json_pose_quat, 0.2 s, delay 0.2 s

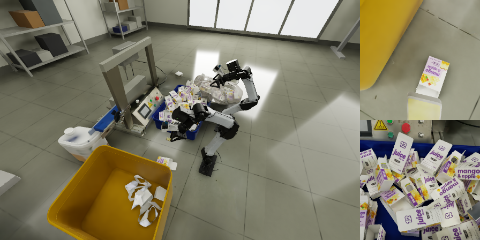R 143 -224 440, 85 -2 -53, 2 -100 7, 95. L 215 356 351, 49 33 -81, 55 -84 -1, 19. Camera -44 810 1017, 30 -65 -70, -91 -42 0
{"right": {"position": [0.143, -0.224, 0.440], "rotation": [0.026, 0.874, 0.029, 0.484], "gripper": 0.095}, "left": {"position": [0.215, 0.356, 0.351], "rotation": [0.092, -0.911, -0.271, -0.298], "gripper": 0.019}}

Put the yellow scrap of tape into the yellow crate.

{"left": {"position": [0.220, 0.357, 0.354], "rotation": [0.090, -0.910, -0.263, -0.307], "gripper": 0.015}}
